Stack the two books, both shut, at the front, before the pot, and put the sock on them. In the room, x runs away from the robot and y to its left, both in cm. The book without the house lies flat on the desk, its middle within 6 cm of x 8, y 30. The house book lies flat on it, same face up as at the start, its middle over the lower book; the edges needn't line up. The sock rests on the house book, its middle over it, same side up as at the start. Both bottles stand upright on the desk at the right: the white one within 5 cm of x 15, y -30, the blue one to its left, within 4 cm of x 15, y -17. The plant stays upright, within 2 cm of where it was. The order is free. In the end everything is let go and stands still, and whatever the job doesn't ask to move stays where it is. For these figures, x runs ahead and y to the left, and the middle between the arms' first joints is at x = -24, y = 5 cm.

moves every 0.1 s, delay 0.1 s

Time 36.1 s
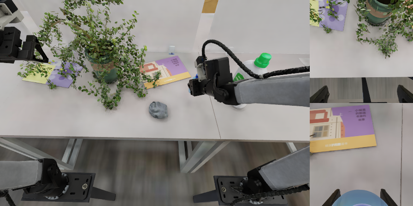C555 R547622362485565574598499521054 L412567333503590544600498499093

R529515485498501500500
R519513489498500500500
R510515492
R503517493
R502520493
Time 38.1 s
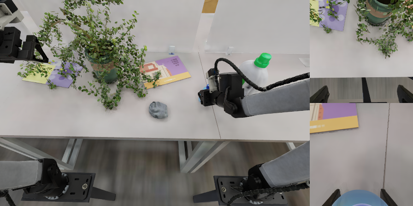C555 R557633358486566574598500519054 L412567333503590544600498499093

R500502498
R500502498
R500502499
R500502499
R500502499
R500502499
R500502499
R500502499
R500502499
R500502499
R500502499
R500502499
R500502499
R500502499
R500502498
R500502498
R500502498
R500502499499500500540
R500502499499500500540
R500500499500500500523
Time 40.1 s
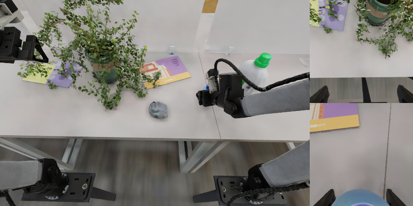C555 R557634358485567573598500520092 L412567333503590544600498499093

R501497501
R501496501
R501495502
R501486498
R502476493
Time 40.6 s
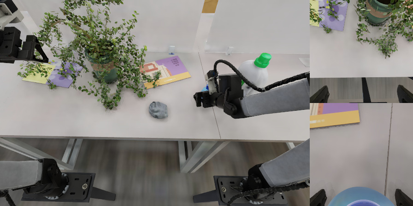C555 R557634357485567573598500520093 L412567333503590544600498499093

R504461485
R505451480
R497460466498496499500
R488474455494492497500
R470496446491485496500
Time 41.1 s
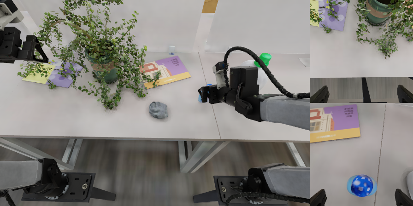C555 R557615350483562577598500521093 L412567333503590544600498499093

R455514440489479495500
R443526448488478494500
R437525462489479494500
R432518481492480495500
R431512494494482496500
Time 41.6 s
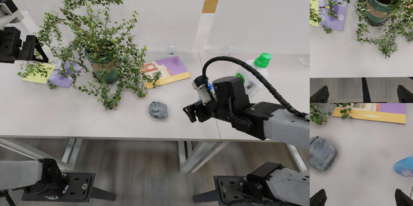C555 R533623330464573558585500553093 L412567333503590544600498499093

R435501507498485499500
R438495511501487501500
R453493512502491502500
R465492510502493502500
R479492507502496502500
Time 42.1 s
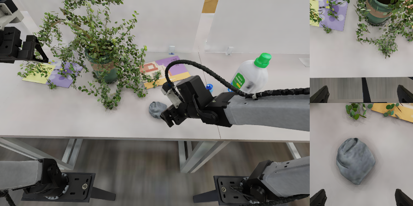C555 R513627332458578547575500566093 L412567333503590544600498499093

R487492505502498502500
R490492503502498502500
R491493503502498502500
R491493503502498502500
R491493503502499502500
R492493503
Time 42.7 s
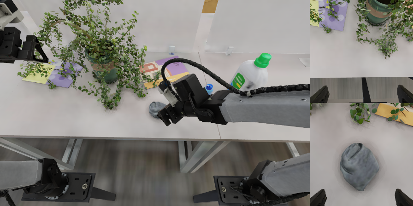C555 R511626332457577547574500567093 L412567333503590544600498499093

R494495503
R498498502
hold
hold
hold
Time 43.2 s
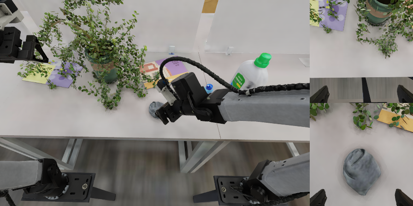C555 R509625333455576548573500568093 L412567333503590544600498499093

R495512504
R489524508
R485531513
R483528516
R483515518503501502500
R484506517504501503500
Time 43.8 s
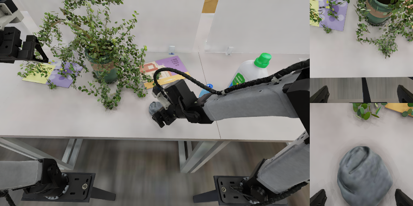C555 R505637336457578545573500569093 L412567333503590544600498499093

R489501512504501503500
R494501508503501502500
R498501504
R500500503
R501500502
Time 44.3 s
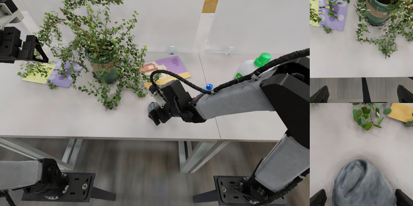C555 R502638339455576547573500569093 L412567333503590544600498499093

hold
R501501501500501499460
R501501501500501499460
R501501500499500500460
R501501500499500500460
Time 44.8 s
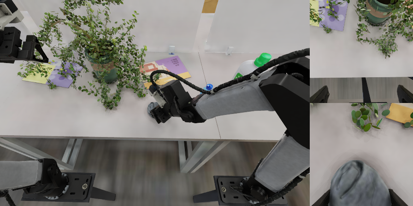C555 R502638339456576548573500568073 L412567333503590544600498499093

R500500500499500500460
R500500500499500500460
R501493500
R501486500
R502473503
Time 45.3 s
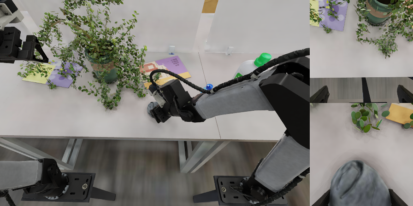C555 R502638339456577547573500568073 L412567333503590544600498499093

R501460507
R501463506
R502474503
R505491498
R506498496
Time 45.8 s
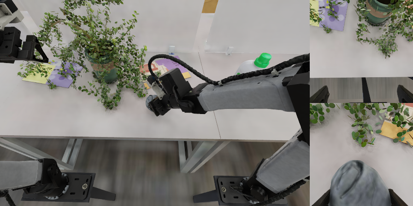C555 R501629342456576548574500568073 L412567333503590544600498499093

R504496498
R503494499
R502494500
R501494500
R500496499
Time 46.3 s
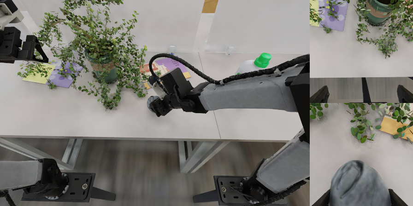C555 R502628341456576547573500568073 L412567333503590544600498499093

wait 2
R501502499
R501502499
R501502499
R501502499
R501502499
hold
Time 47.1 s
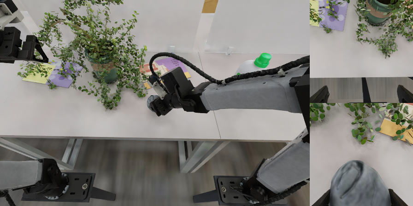C555 R502628341456576547573500568073 L412567333503590544600498499093

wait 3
R500499516501502500490
R501499531501504500490
R501498544501506500490
R499501536500504500490
R499504534499504499490
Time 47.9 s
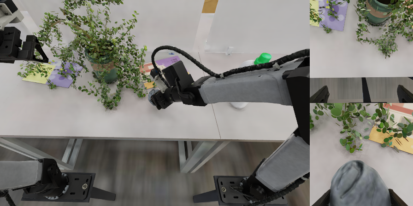C555 R503626352458574552577500564073 L412567333503590544600498499093

R500506534498504499490
R499505543498504499490
R501506534498504499490
R501507533498504498490
R500508533497504498490
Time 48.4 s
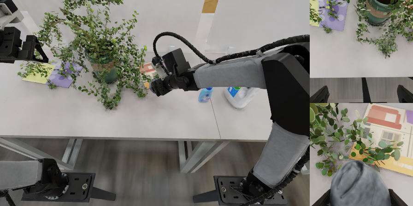C555 R504625365461574554581500559072 L412567333503590544600498499093

R499508542498505498490
R501508532498504499490
R504509532497504498490
R503510534497504498490
R501509543497505498490
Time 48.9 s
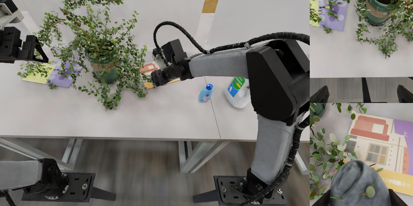C555 R504624379464574556584500554072 L412567333503590544600498499093

R502511532497504498490
R504513530497505498490
R504513532496505498490
R503512542497506498490
R505513532497506498490
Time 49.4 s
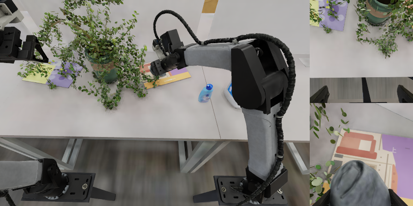C555 R504623395466574559587500550072 L412567333503590544600498499093

R507521528496506498490
R505527524495506498490
R503528528496506498490
R505527520496506498490
R507528511496505498490
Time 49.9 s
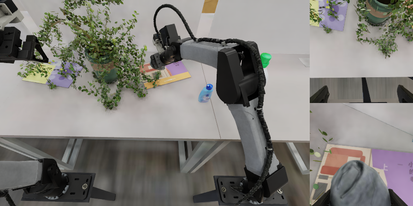C555 R504626406469574559589500546072 L412567333503590544600498499093

R506527506497504498490
R503526505498503499490
R502526506499502499490
R502523506
R502523506
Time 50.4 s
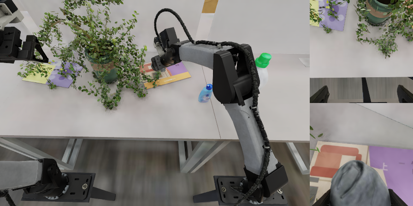C555 R505631406470576558589500545072 L412567333503590544600498499093

R502524505
R502526504
R503529503498502499490
R503530502498502499490
R503527502498502499490
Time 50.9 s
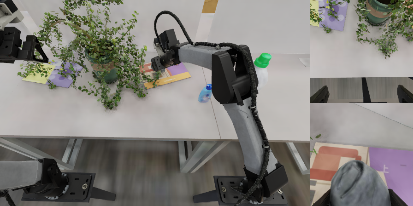C555 R505632407470575559589500545072 L412567333503590544600498499093

R503524502498502499490
R503521502498502499490
R503520502498502499490
R503520502498502499490
R503520502498502499490
